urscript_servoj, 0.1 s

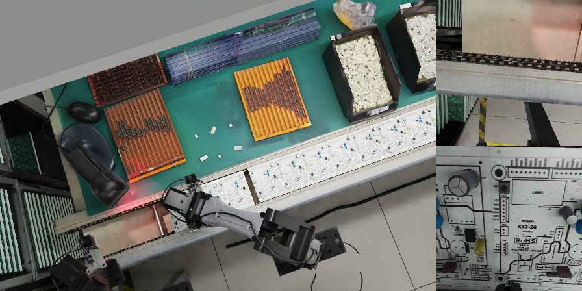R joints 50 108 67 -48 -2 49, 200 28 18, -3 2 -100, 2 -100 -3, 6. L joints 35 58 42 -65 5 30, 142 320 104, 16 2 -99, 10 -100 0, 30. Camera 149 -5 1337, 18 -6 -98, -33 -94 0
servoj([0.8766, 1.8935, 1.1660, -0.8320, -0.0307, 0.8587]) # right
rq_move(240) # right
servoj([0.6196, 1.0051, 0.7314, -1.1373, 0.0938, 0.5269]) # left
rq_move(172) # left

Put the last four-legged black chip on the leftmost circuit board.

servoj([0.8863, 1.9061, 1.1847, -0.8348, 0.0092, 0.8764]) # right
rq_move(255) # right
